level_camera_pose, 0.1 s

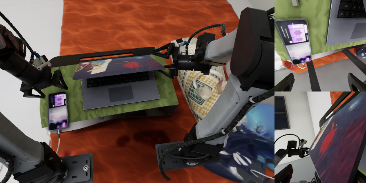R 114 527 392, -90 35 27, 33 94 -12, 93. L -268 563 262, 36 93 -9, 91 -33 24, 93. Camera 706, 6 90 43, 100 -7 0
R529632348410535527533594488093 L433641316536593491591467524093

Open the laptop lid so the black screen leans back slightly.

R528616362410524535524597495093
